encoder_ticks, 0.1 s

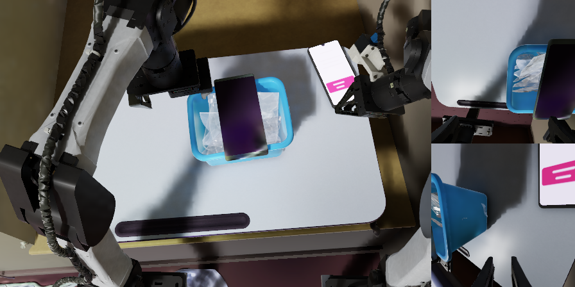R joints -7 102 72 -59 -36 -16, 332 -173 105, 10 58 -81, 19 -81 -55, 21. L joints -18 103 103 -89 0 -28, 314 128 198, 1 -1 -100, 17 -98 1, 93. Camera -37 -19 862, 37 10 -92, 3 -99 -10
1965,3205,2869,1378,1640,1864,21,1845,3222,3217,1040,2051,1731,93

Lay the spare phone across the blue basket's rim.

1965,3205,2869,1378,1640,1864,20,1867,3199,3211,1031,2050,1764,93
